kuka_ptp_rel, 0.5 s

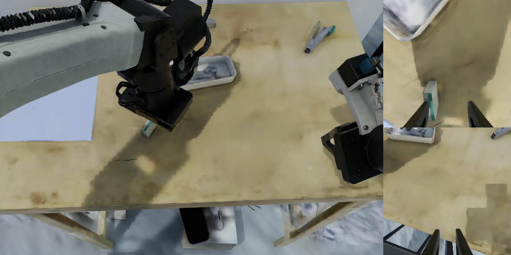R joints 21 60 43 -39 0 0, 257 -210 131, 52 20 -83, 36 -93 0, 20. L joints -37 123 96 -60 0 -6, 336 58 39, 4 -3 -100, -51 -86 1, 48. Camera 57 5 555, 45 0 -89, 0 -100 1

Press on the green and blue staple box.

R: GRIP(21.3)
L: PTP_REL {A1 0.73, A2 1.24, A3 1.89, A4 -2.62, A5 0.17, A6 0.15}
L: GRIP(48.7)
